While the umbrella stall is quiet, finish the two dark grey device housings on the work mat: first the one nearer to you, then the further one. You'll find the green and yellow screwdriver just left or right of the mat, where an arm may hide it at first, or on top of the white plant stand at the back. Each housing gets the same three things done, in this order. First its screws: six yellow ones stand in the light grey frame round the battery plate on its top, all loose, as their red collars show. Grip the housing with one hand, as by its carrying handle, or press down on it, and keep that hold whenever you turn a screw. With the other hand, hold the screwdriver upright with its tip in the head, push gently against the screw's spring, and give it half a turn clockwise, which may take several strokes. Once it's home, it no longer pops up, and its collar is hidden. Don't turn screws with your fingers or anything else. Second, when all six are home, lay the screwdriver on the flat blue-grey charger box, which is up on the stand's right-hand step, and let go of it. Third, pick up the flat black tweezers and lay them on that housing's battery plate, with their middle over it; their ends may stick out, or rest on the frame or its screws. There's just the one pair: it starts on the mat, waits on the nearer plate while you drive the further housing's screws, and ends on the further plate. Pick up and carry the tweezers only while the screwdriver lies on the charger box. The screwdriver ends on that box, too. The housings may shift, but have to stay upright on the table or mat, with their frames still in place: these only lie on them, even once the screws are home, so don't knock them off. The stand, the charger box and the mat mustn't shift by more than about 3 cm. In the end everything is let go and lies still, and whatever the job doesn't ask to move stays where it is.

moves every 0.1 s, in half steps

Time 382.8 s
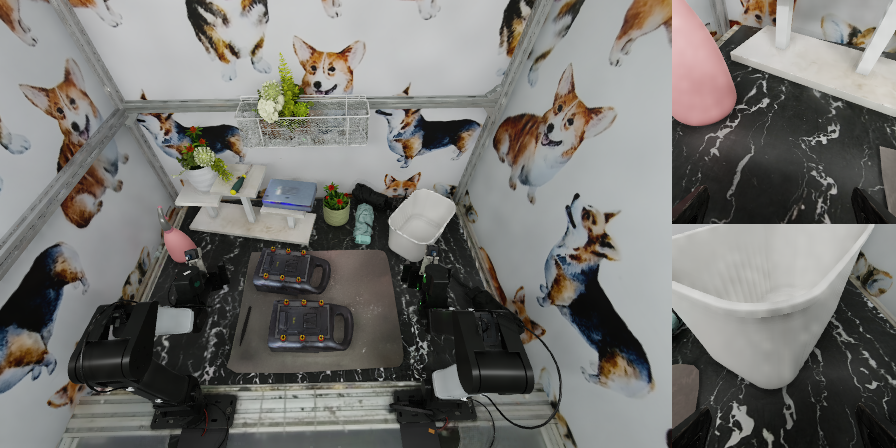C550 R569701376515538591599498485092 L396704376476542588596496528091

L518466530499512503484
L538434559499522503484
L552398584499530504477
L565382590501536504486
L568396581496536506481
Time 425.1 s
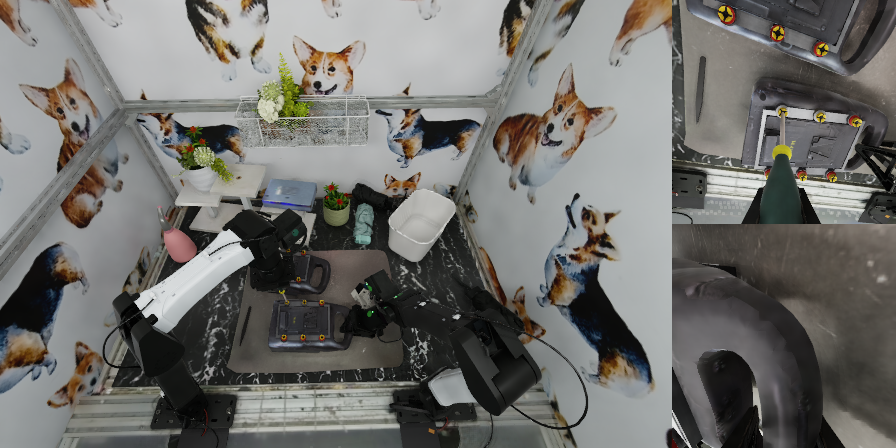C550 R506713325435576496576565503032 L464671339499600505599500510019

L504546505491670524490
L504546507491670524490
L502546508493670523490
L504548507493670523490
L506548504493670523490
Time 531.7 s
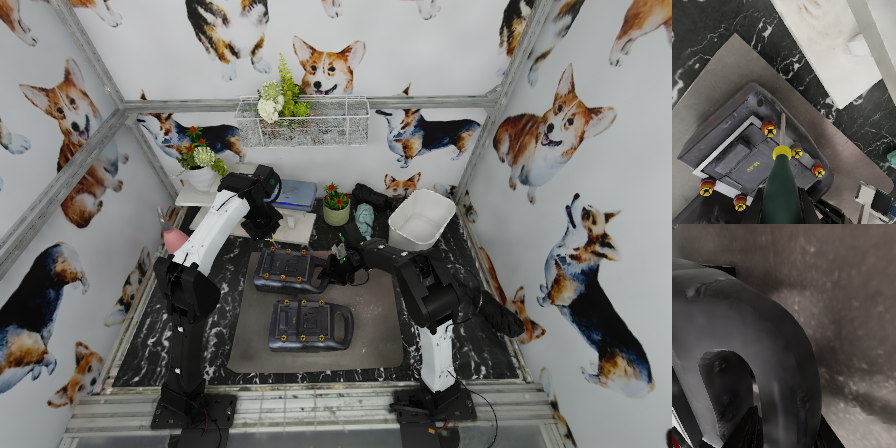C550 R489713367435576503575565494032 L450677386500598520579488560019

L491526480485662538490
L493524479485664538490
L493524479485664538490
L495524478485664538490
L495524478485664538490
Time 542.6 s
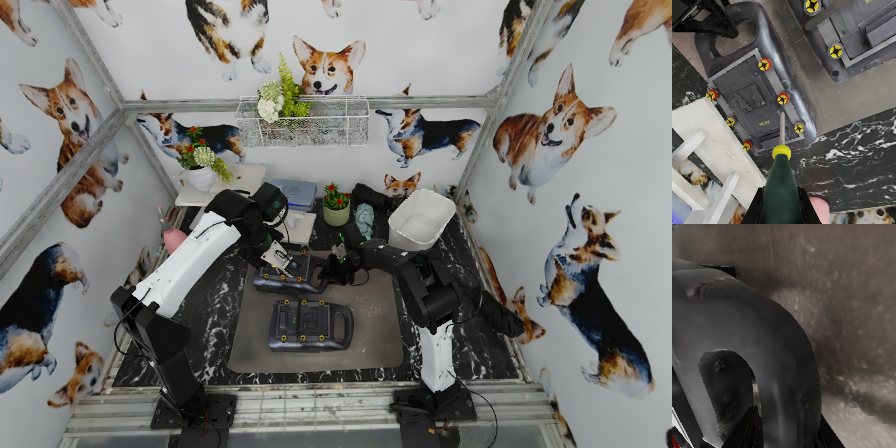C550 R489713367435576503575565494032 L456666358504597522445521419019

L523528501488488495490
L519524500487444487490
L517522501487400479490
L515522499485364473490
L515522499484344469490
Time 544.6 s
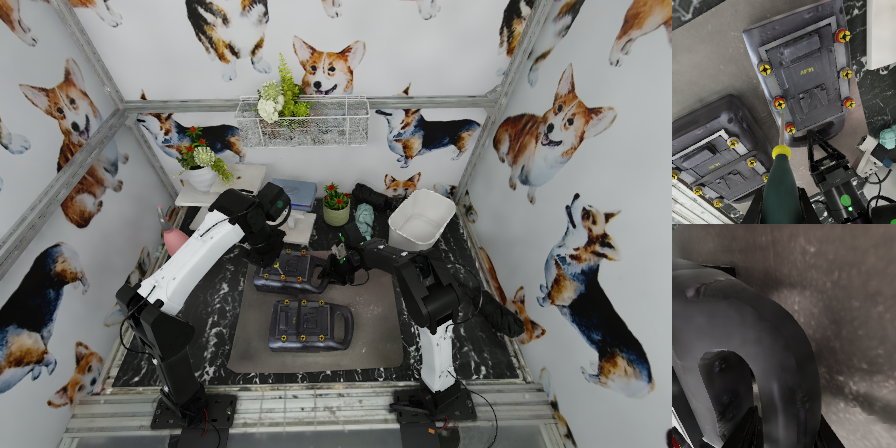C550 R489713367435576503575565494032 L459666357505599515541485590019

L505522503491476499490
L503522503492486502490
L503522503492490502490
L503520503494496502490
L503512501
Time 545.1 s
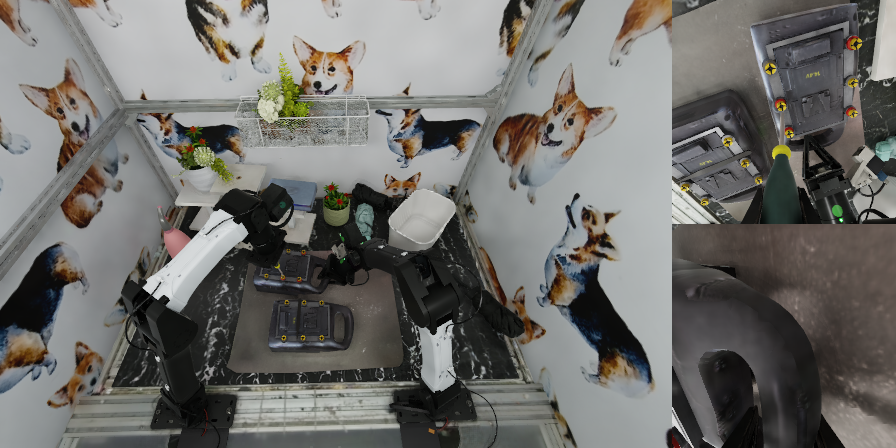C550 R489713367435576503575565494032 L460668357504599512533487593019

L500506500
L499504498
L499504498
L499504498
L497504499
L497504499
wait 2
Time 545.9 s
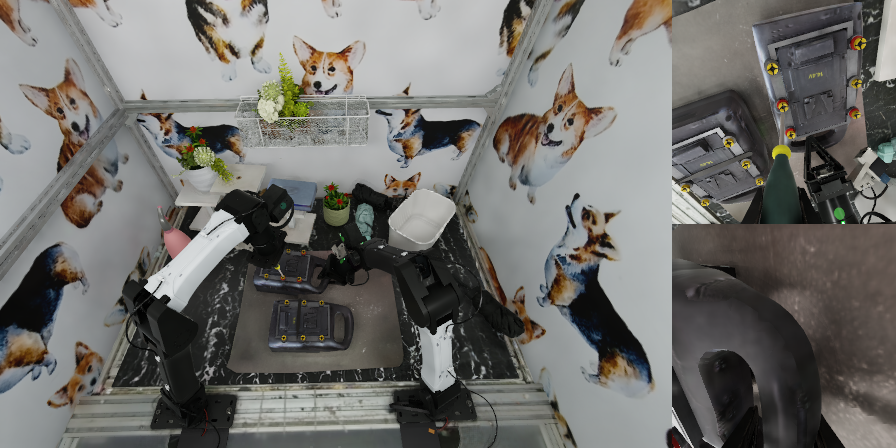C550 R489713367435576503575565494032 L460669357504599512533488594019

hold
hold
L501498502
L503498501
L503504503499500503490
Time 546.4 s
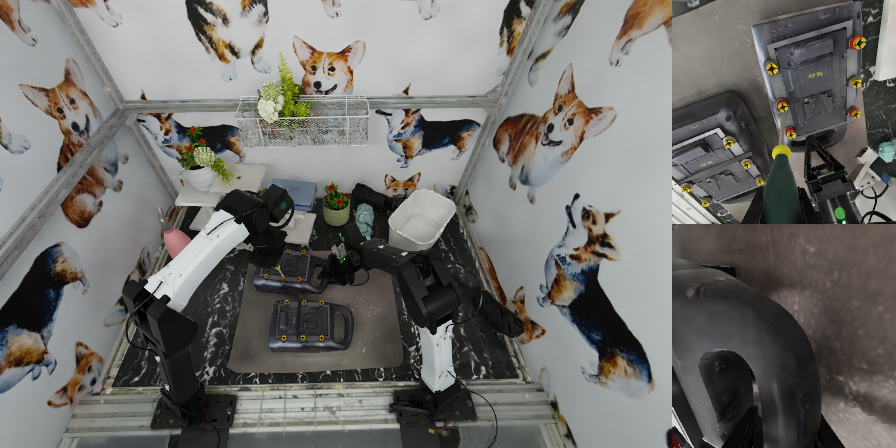C550 R489713367435576503575565494032 L460669357504599512533488593019

L502512508
L503518510497498503490
L503520510495498504490
L501522508495498504490
L501522510495498504490
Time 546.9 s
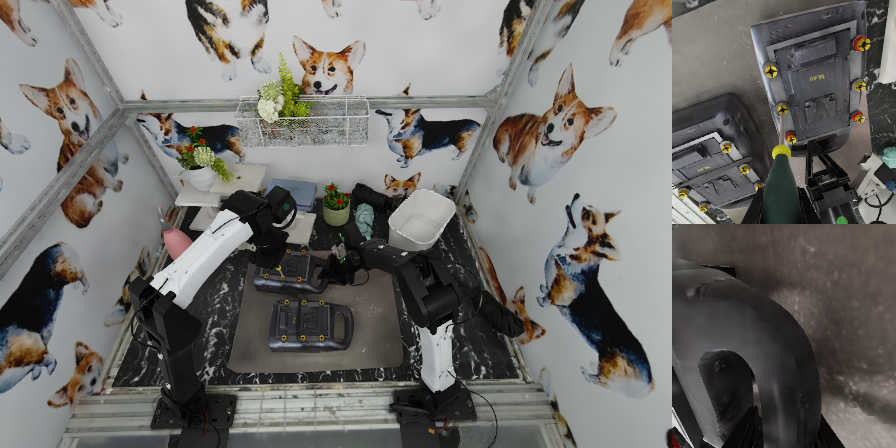C550 R489713367435576503575565494032 L460672358502599510534490594019

L503524510493498504490
L505528509491498505490
L506540511489498506490
L506556513485498507490
L506554511485544511490
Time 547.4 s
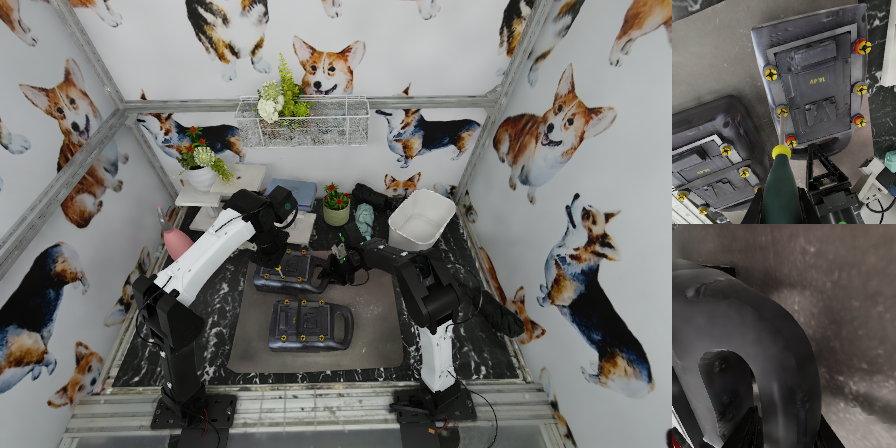C550 R489713367435576503575565494032 L460672358501600509535491593019

L505554509485590518490
L505554509485628519490
L505554509486646521490
L505554509487656523490
L505554509487662523490
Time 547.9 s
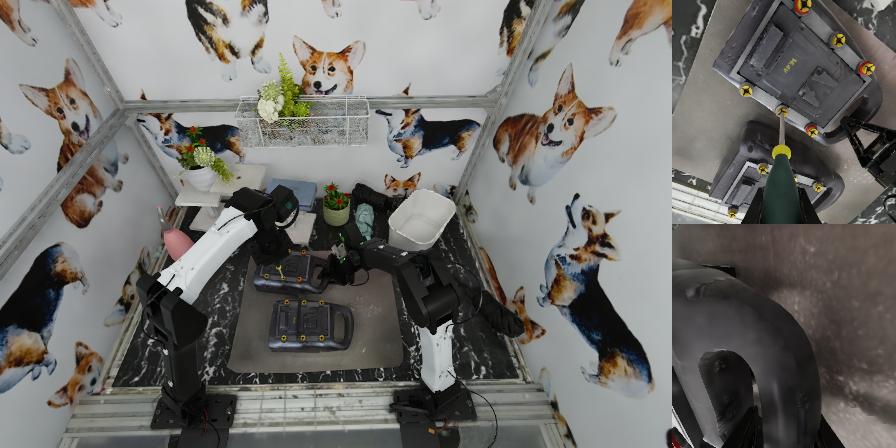C550 R489713367435576503575565494032 L459672358498600509590498544019

L505554509487666523490
L506554511487666523490
L506554511487666525490
L506554511487666525490
L506554511487668525490
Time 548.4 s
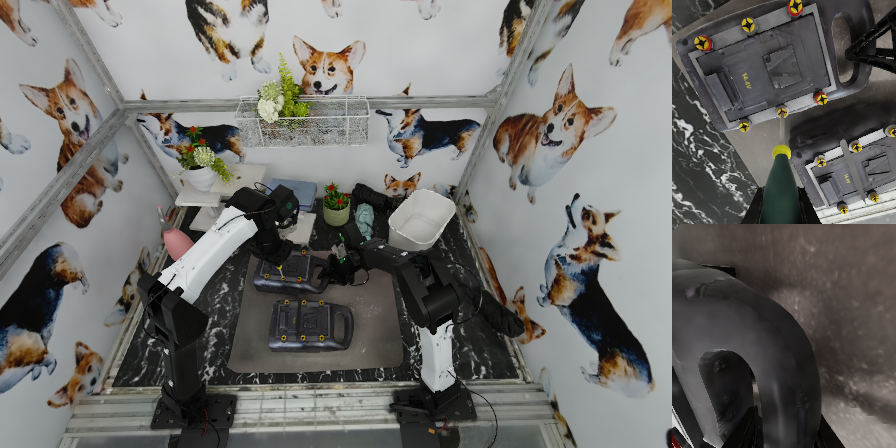C550 R489713367435576503575565494032 L459672359496599511586509450019

L506554511487668525490
L507554510487668525490
L507554510487668525490
L507554510489668525490
L507554508489668525490
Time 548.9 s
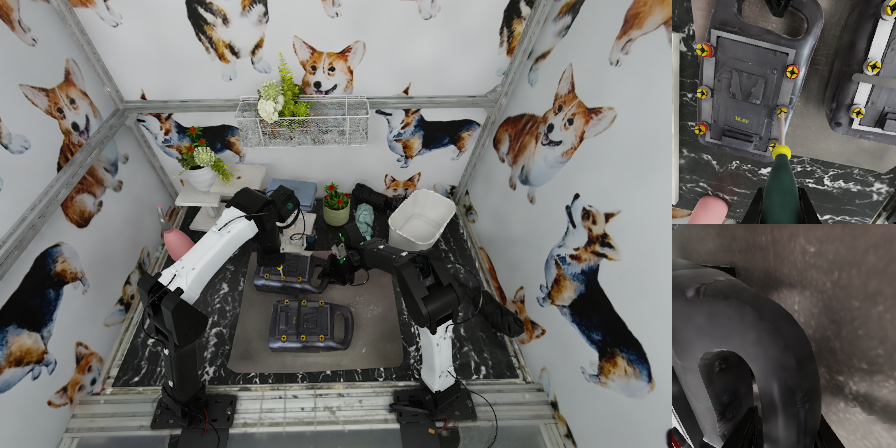C550 R489713367435576503575565494032 L459672359498599514503514401019

L507554508489668525490
L507554508487668525490
L504516499499622517490
L503480489511578507490
L501466485512542498490
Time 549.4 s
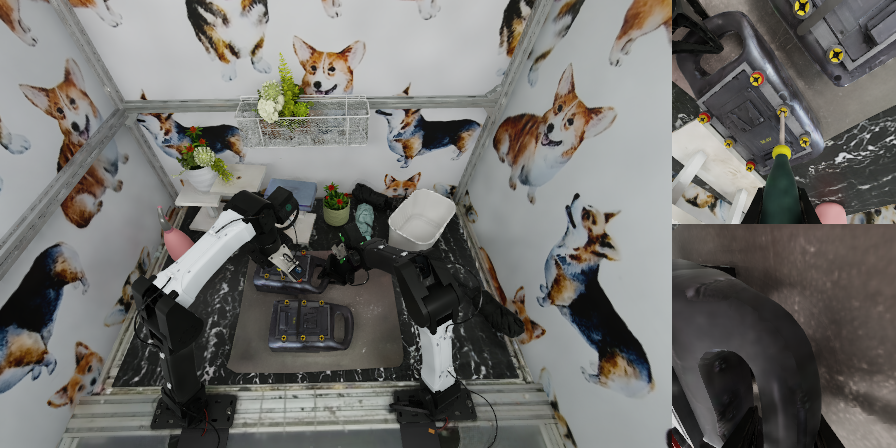C550 R489713367435576503575565494032 L459672359501599517432513428019

L503452484515522493490
L524462488511506490490
L540474487506496487490
L551486490502490487490
L549490495501484485490
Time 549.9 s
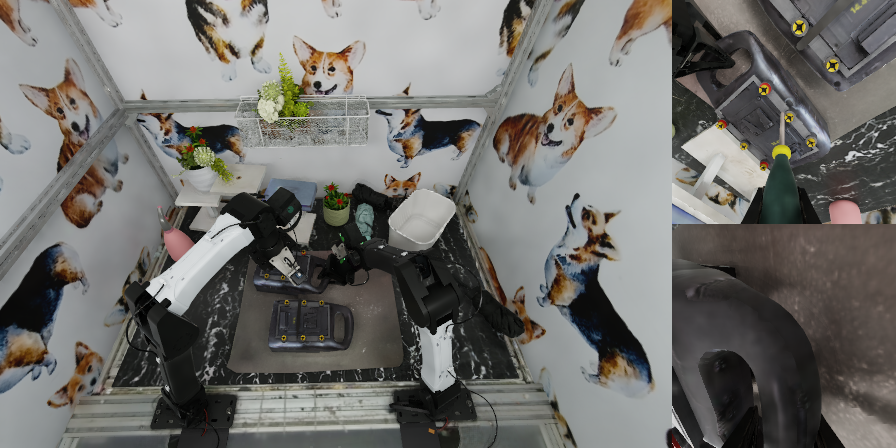C550 R489713367435576503575566494032 L463668357505598521429518432019

L536494501500486487490
L530502503497484490490
L530504503497484490490
L530504503497484490490
L530506501497486490490
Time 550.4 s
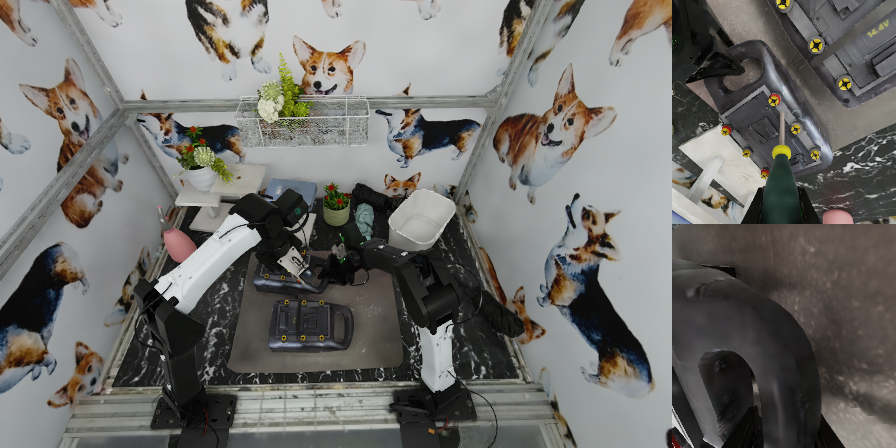C550 R489713367435576503575566494032 L467670357505598519434518427019

L530504503497486490490
L530504503497486490490
L528500503499488490490
L523498501496444482490
L520494502494398475490
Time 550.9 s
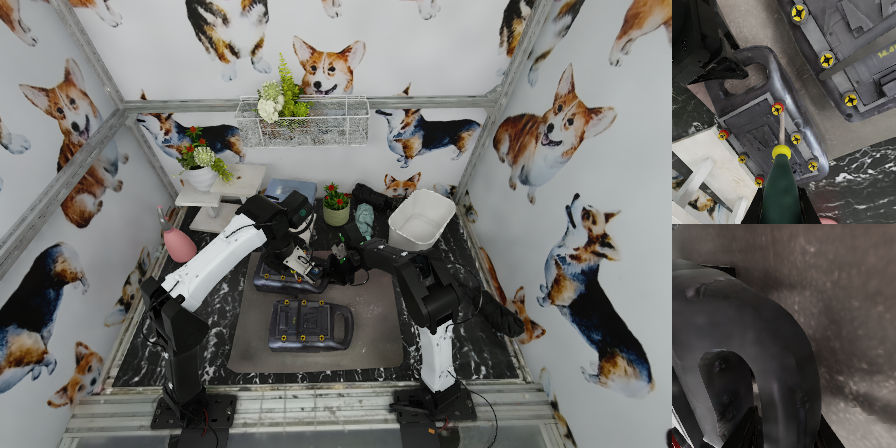C550 R489713367435576503575566494032 L469671357505598518446518418019

L517494501490362470490
L515494501490342468490
L515494501489334466490
L513494500487328466490
L512494498486326464490
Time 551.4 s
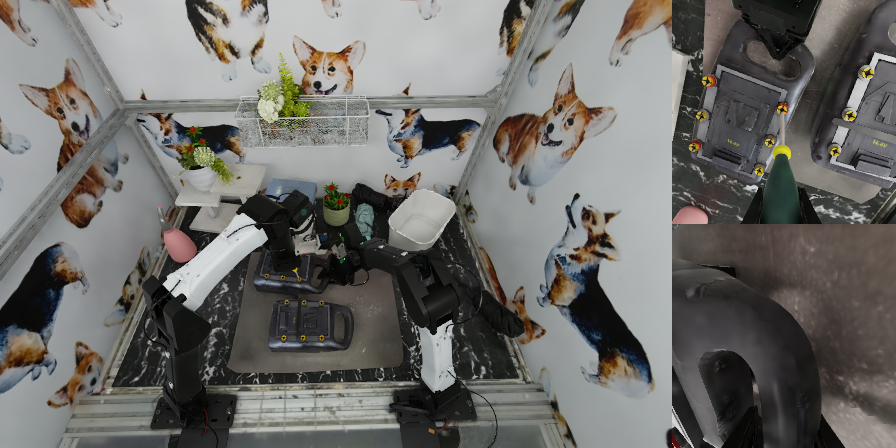C550 R489713367435576503575566494032 L469671357503598518535516408019

L513494500486326464490
L510494499487324466490
L511494501487324466490
L509494501487324466490
L509494501488324468490
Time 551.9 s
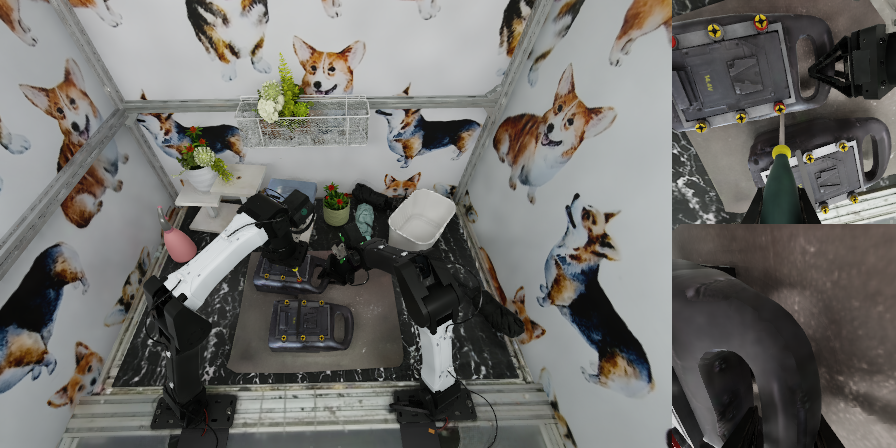C550 R489713367435576503575566494032 L470671356503599515598500482019

L507494502488324468490
L508494504488322468490
L506496504488322468490
L506496504488322468490
L506496504493370477490
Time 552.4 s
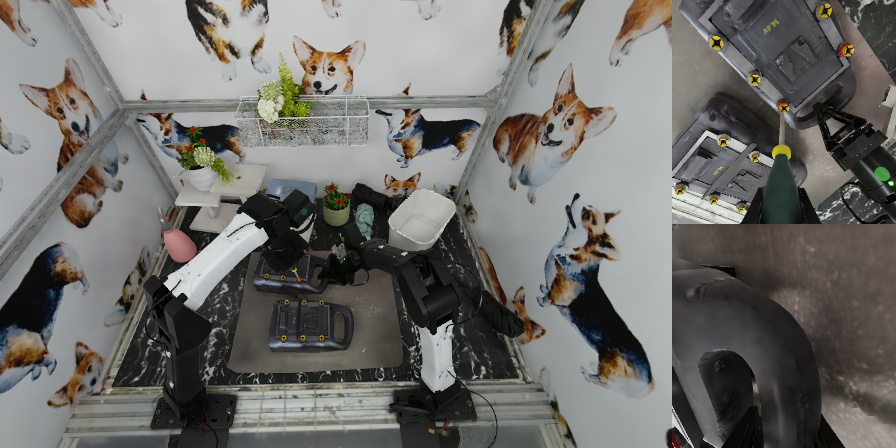C550 R489713367435576503575566494032 L471671356505599512566488574019

L506496504495418485490
L504496505499456490490
L503496503500476494490
L503496503501486496490
L503496501501490497490
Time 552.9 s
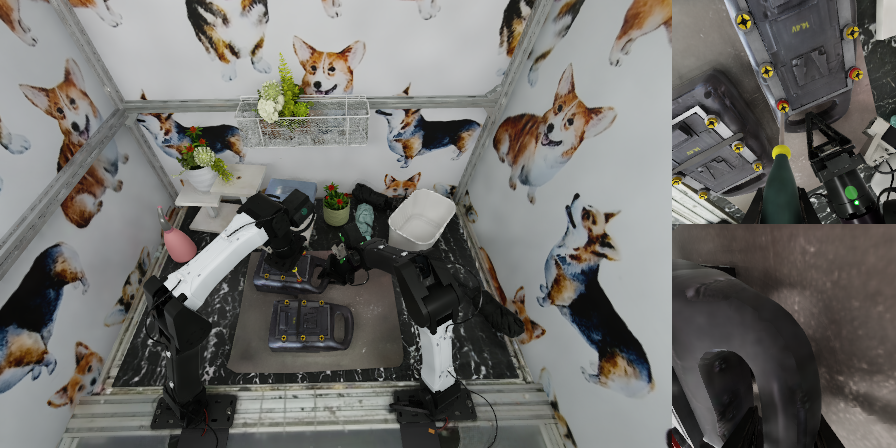C550 R489713367435576503575566494032 L471671356506599512544487589019

L501496502501494497490
L501496502
hold
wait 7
L501502502499500503490
L501508502
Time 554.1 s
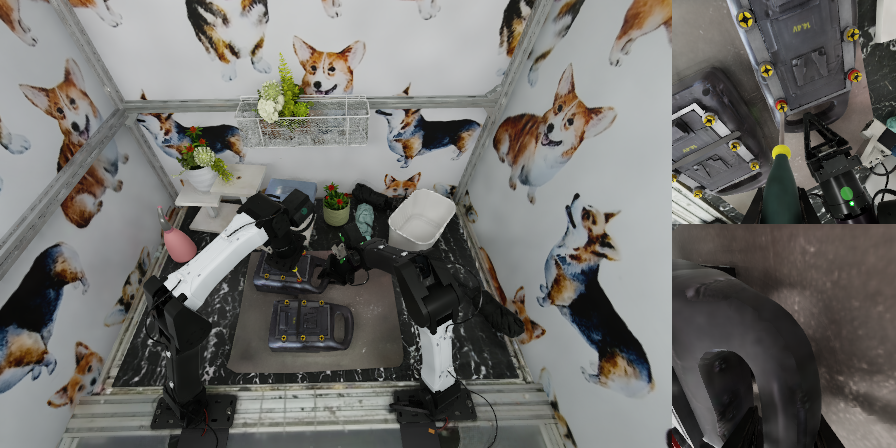C550 R489713367435576503575566494032 L472671356506599512542486590019

L502514506497500503490
L502524508496500506490
L501530508494500506490
L503536510492500507490
L501540510490500509490
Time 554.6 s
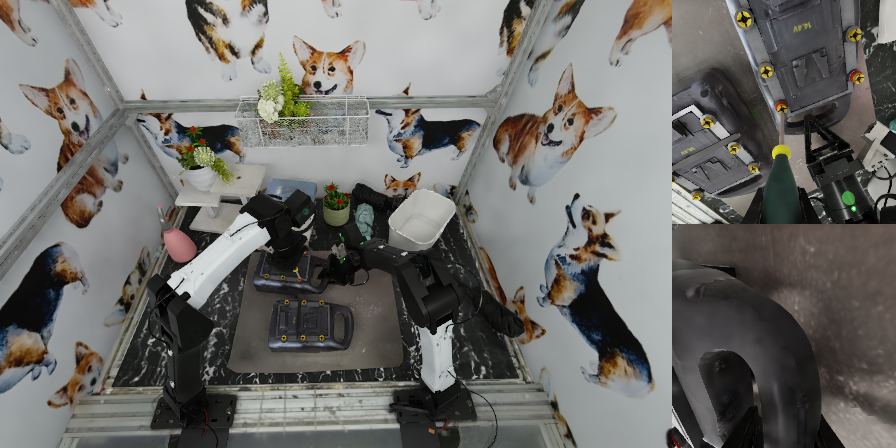C550 R489713367435576503575566494032 L472673357505599511542488590019

L503546510489500510490
L504554511489500510490
L506560511486500509490
L505558509486546515490
L505558509487592519490
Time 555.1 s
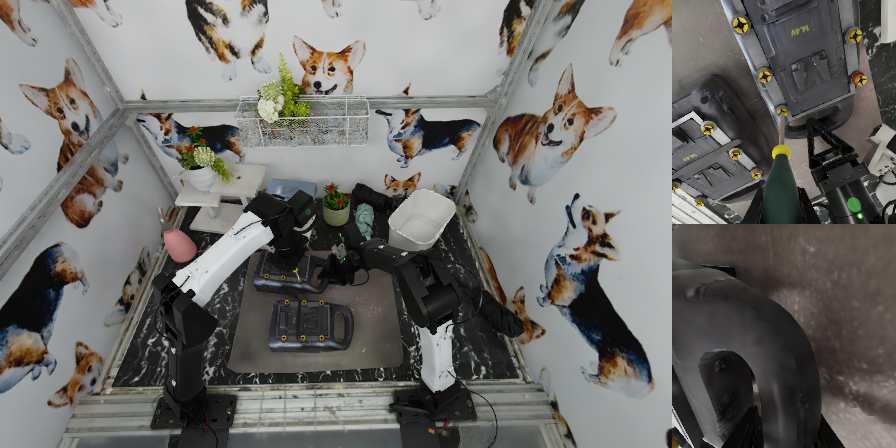C550 R489713367434576503575566494032 L472674357503599510550490586019

L505558509489628525490
L505558509489648525490
L505558509490658526490
L505558509490664526490
L505558509492666526490
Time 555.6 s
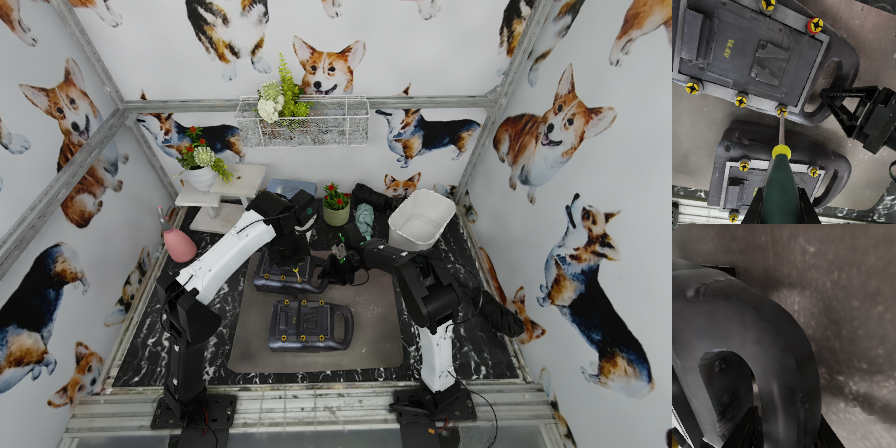C550 R489713367434576503575566494032 L471674357500599510599499517019

L507558508492668528490
L507558508492668528490
L507558510492670528490
L506558511492670528490
L507558510492670528490
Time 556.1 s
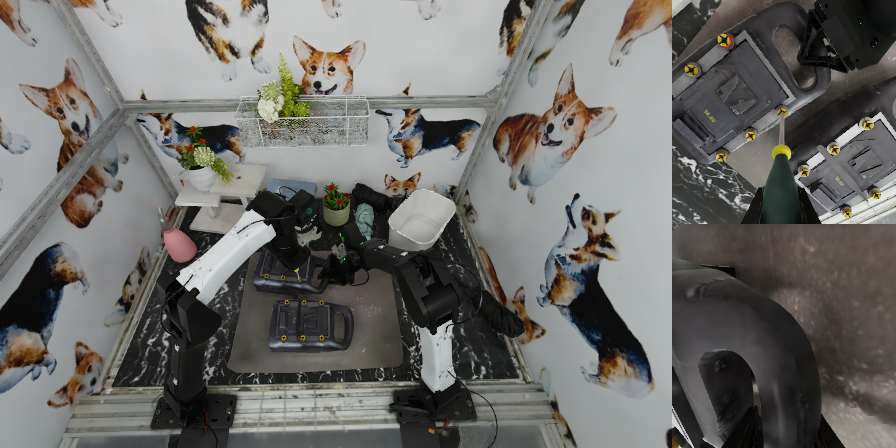C550 R489713367434576503575566494032 L470674358499599513568510427019

L507558510492670528490
L507558510493668530490
L509558508493670530490
L509558508495670529490
L509558508492670528490
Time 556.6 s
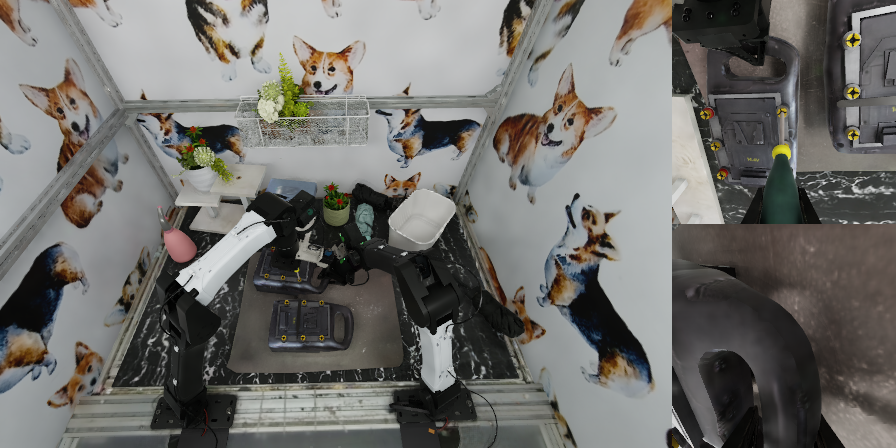C550 R489713367434576503575566494032 L471674359501599516474516405019

L507558508492670528490
L504520499502624518490
L503480489511580507490
L501466485512542498490
L501454485515524493490
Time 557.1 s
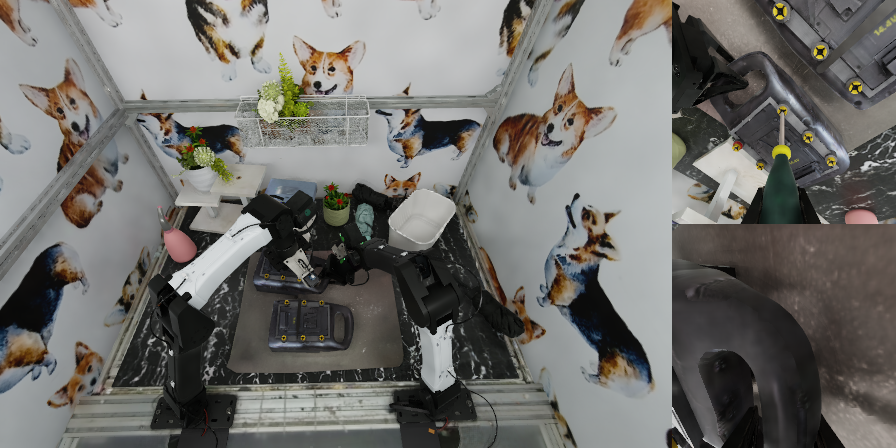C550 R489713367434576503575566493032 L471671358505598519424516437019

L504466518514510491490
L506482553511500490490
L510498577511494490490
L510510577508492491490
L509522566502492493490
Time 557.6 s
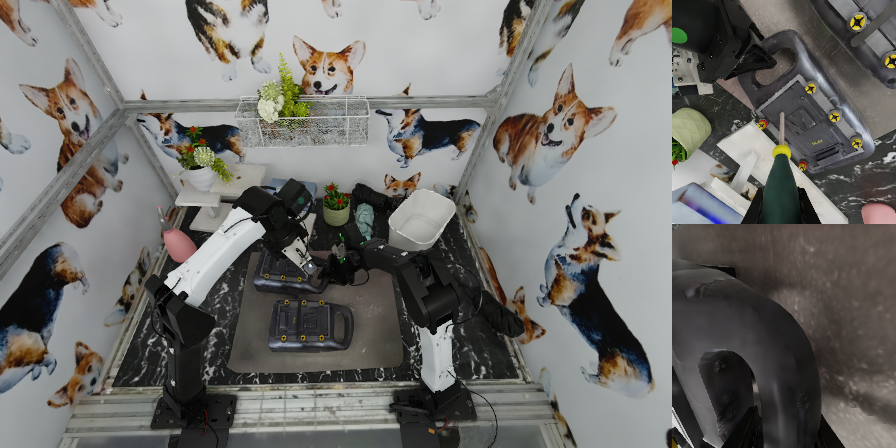C550 R489713367434576503575566493032 L471667366510596527426525438019

L510522556500494494490
L512518551502496493490
L510516543500496494490
L510516537500498494490
L510516532
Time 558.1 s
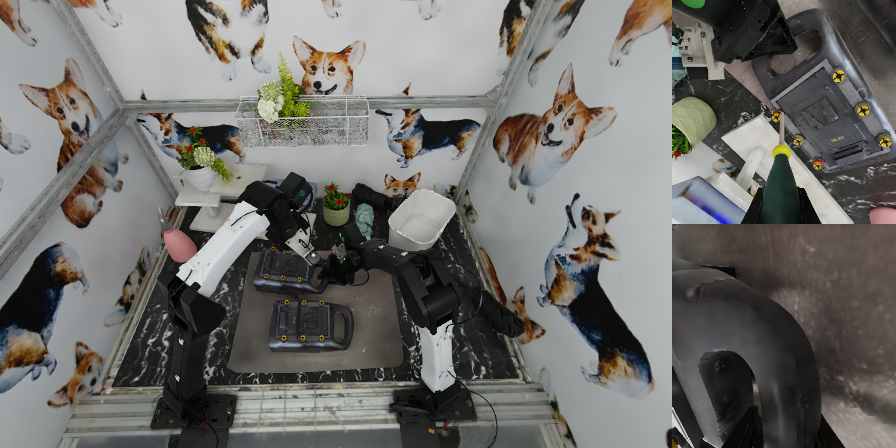C550 R489713367434576503575566493032 L472669374511595529428528436019

L507518527499498496490
L509516529
L509516529499498496490
L507516527
L504516518491454484490
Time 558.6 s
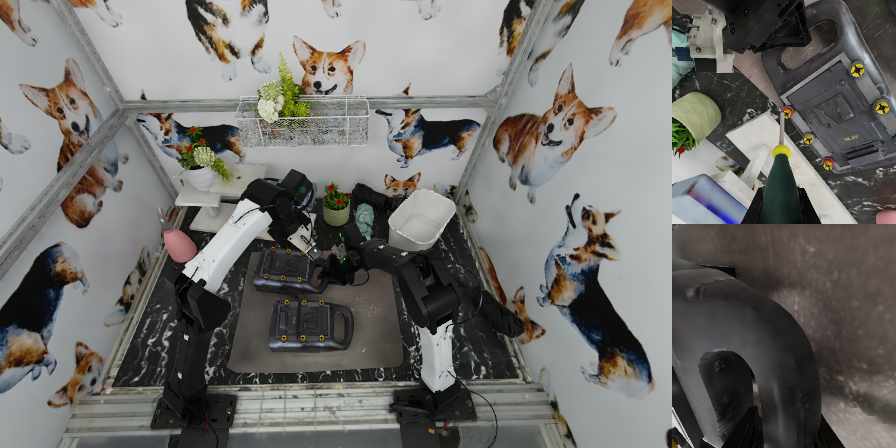C550 R489713367434575503575566493032 L473669378512594531430530435019

L504516511484412469490
L502514506480376458490
L503516503476356453490
L502516506476346451490
L502516506475342449490
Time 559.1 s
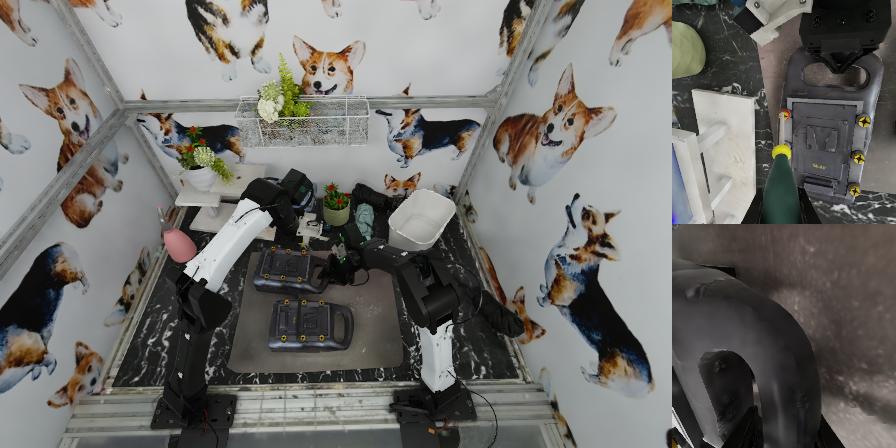C550 R489713367434575503575566493032 L472669378510594531497532405019

L502514506475340449490
L502514508475338449490
L502514508475336449490
L502516508475336449490
L502516506475336449490
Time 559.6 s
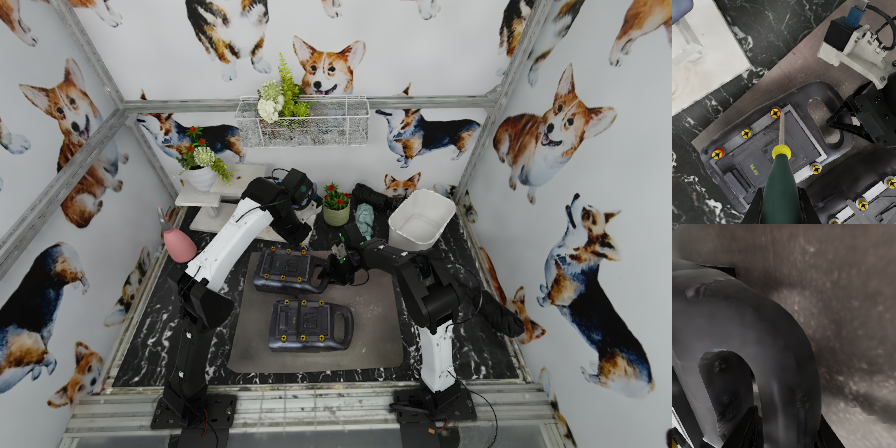C550 R489713367434575503575566493032 L473669377508595529582510444019

L501516508477336449490
L501514508478336450490
L501516510476336451490
L499514511478336450490
L499512511478336450490
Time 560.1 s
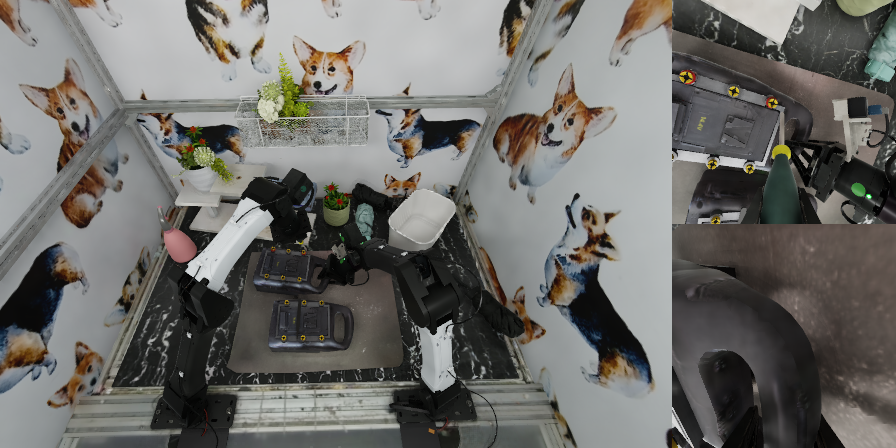C550 R489713367434575503575566493032 L473670377509596526592482535019

L499514511478338450490
L499514511478336450490
L499514511482380464490
L497512509489424478490
L497510509494460489490
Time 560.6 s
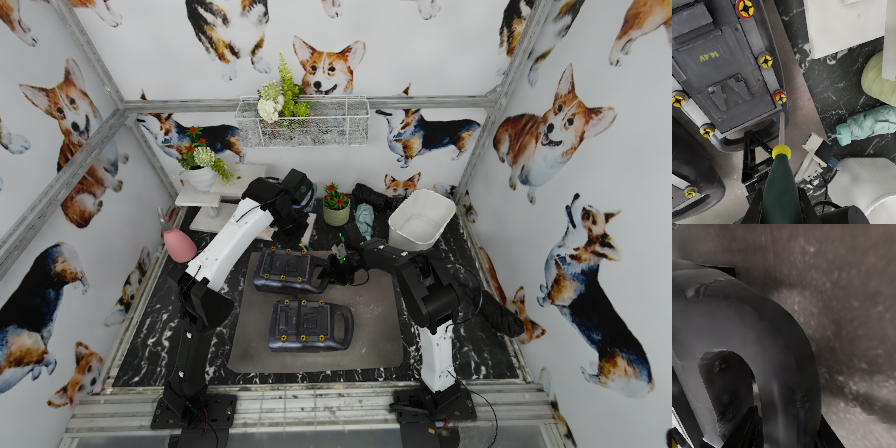C550 R489713367434575503575566493032 L474670377511596524539474588019

L497510509496478495490
L497510509497486497490
L497510509497490499490
L497510509
L500510506
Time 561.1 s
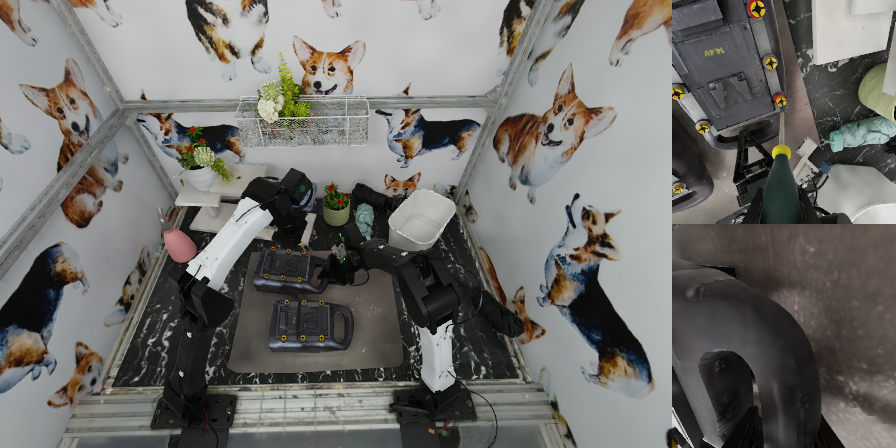C550 R489713367434575503575566493032 L473671378511597524531474591019

L501508504
L501504504
L501500502
hold
hold
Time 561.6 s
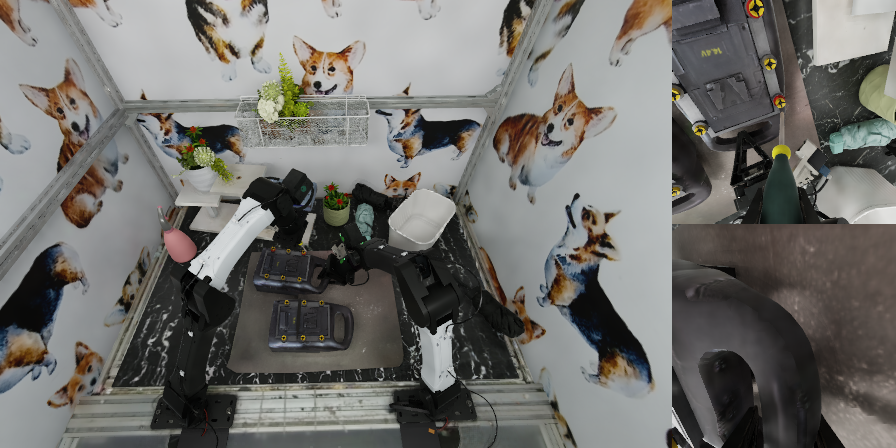C550 R489713367434575503575566493032 L473671378511597524531474592019

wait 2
L496500499
L490500503
L492502502
L494504500
L497508499499500503490
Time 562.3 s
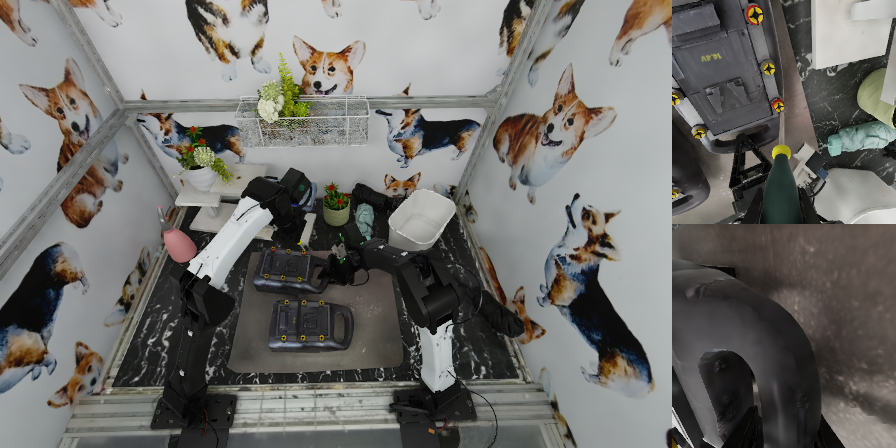C550 R489713367434575503575566493032 L472672379511597524530474592019

L499514498
L500518500497502503490
L498524501495500504490
L499524503495500504490
L499530504493500504490
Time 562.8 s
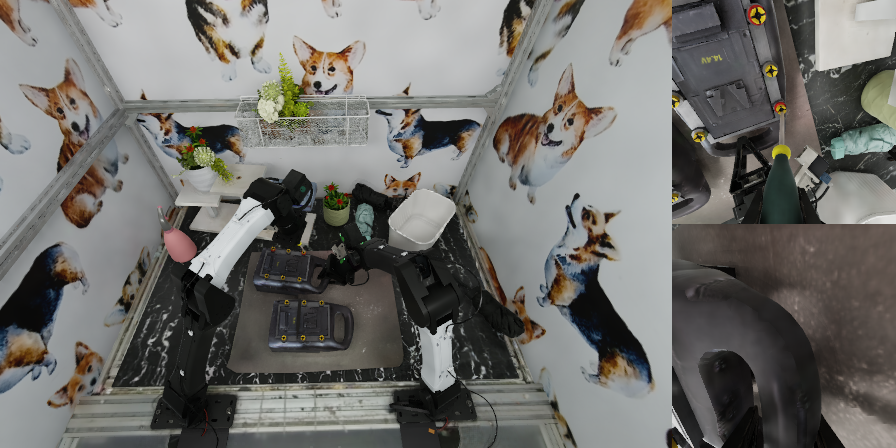C550 R489713367434575503575566493032 L472673379510597523530475592019

L499536504491500505490
L501544504491500505490
L502554506490500507490
L501570510486500509490
L501570510490544520490
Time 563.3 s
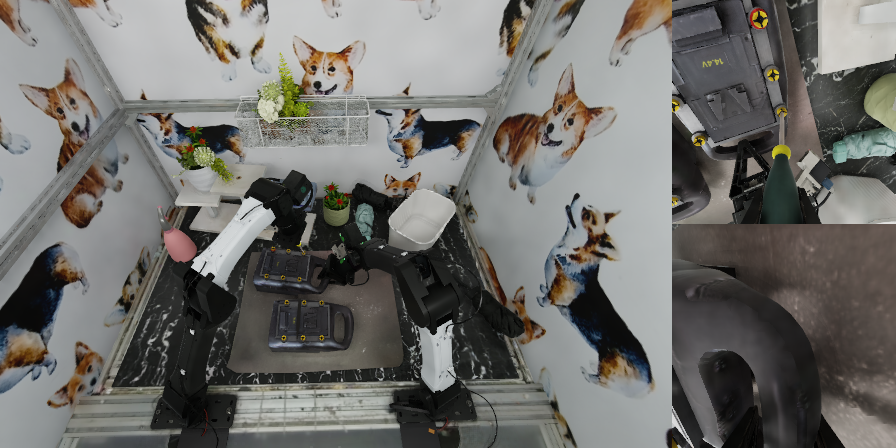C550 R489713367434575503575566493032 L472674380509597521531477592019

L501568508493590530490
L501568508496628539490
L501568508497646543490
L501568508498656545490
L501568508498660547490
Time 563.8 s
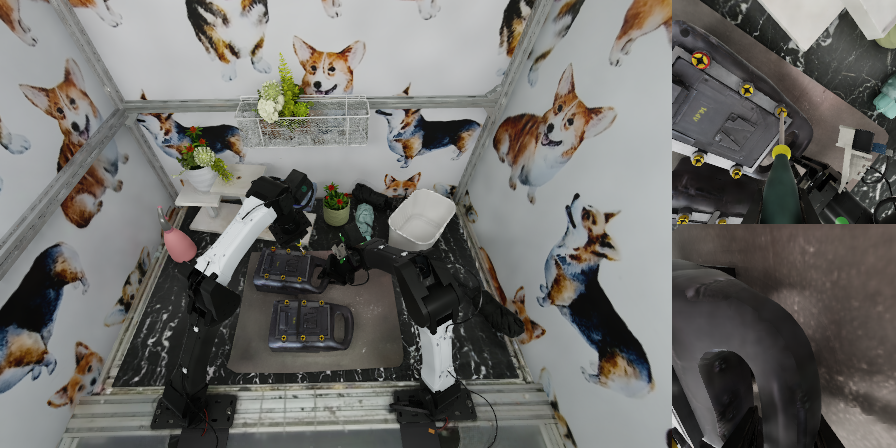C550 R489713367434575503575566493032 L471674380506598521588485545019

L503568510498664547490
L503568510499664549490
L503568510501666548490
L505568509501666548490
L505568509501666548490
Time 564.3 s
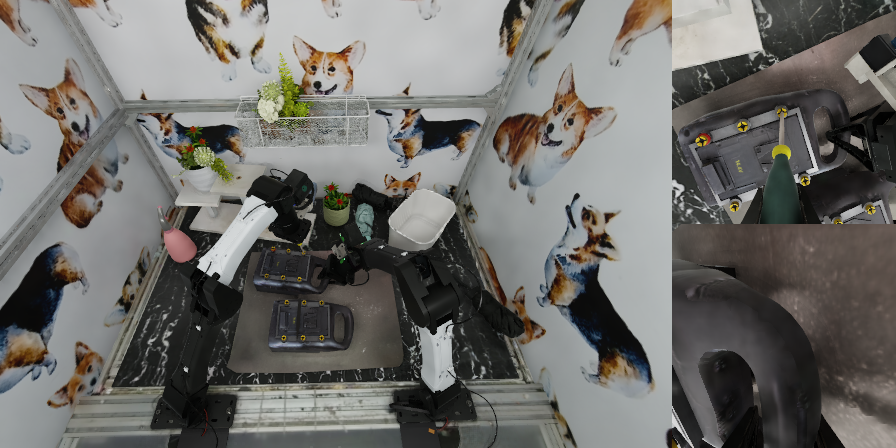C550 R489713367434575503575566493032 L471674380505597523588507453019

L505568509501668548490
L505568509501668550490
L505568509501668550490
L507568508501666550490
L505568509501666550490
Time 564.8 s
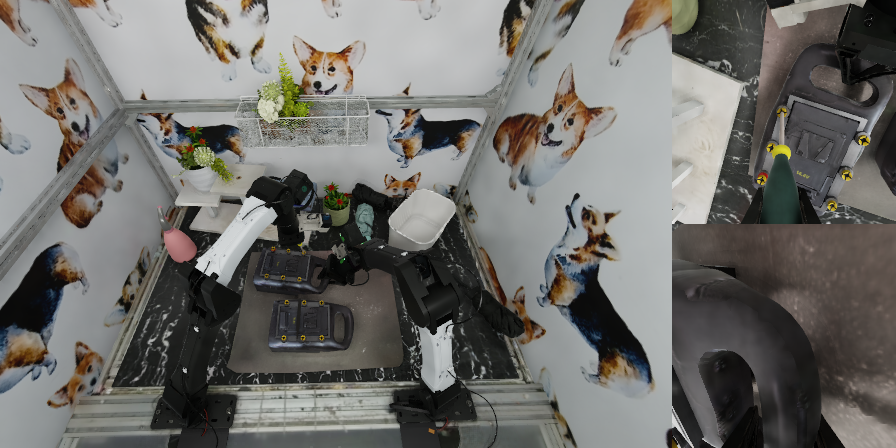C550 R489713367434575503575566493032 L471674381506596526507526404019

L505568509501666550490
L505568509501666550490
L508524498509622535490
L509480489514578518490
L508468485513544508490
